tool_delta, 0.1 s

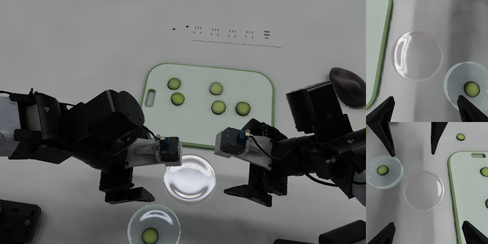R 83 625 224, -70 70 12, 14 -4 99, 89. L -68 650 216, 53 85 -5, -3 -4 -100, 84. Camera 723, -1 89 45, 100 1 0

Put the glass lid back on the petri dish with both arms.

R492504534497501500501 L517475514497529517506
